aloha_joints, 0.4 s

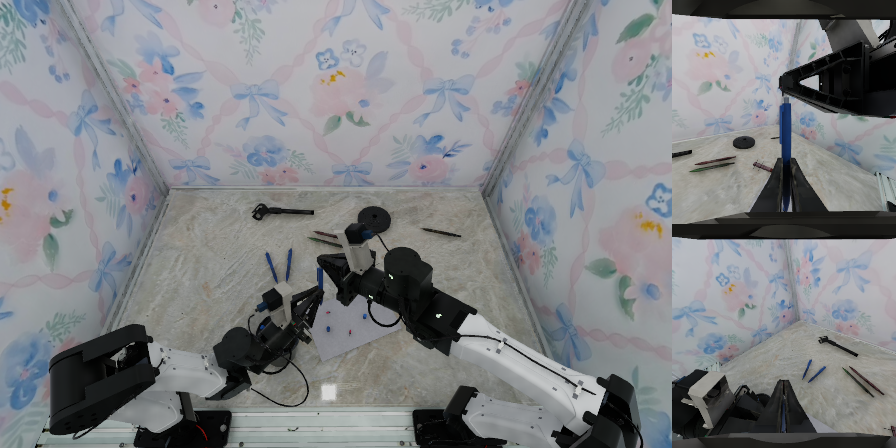R joints 48 62 50 1 -8 11, 240 -4 321, 55 81 -18, 79 -58 -21, 3. L joints -62 82 15 81 -16 -7, 214 10 238, 69 -68 23, -72 -66 19, 9. Camera -126 -18 888, 63 -1 -78, -1 -100 1
[-1.078, 1.426, 0.260, 1.413, -0.287, -0.116, 0.10, 0.837, 1.076, 0.881, 0.017, -0.133, 0.187, 0.04]

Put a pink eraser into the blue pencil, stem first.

[-1.078, 1.426, 0.260, 1.413, -0.287, -0.116, 0.00, 0.837, 1.066, 0.893, 0.024, -0.133, 0.190, 0.00]
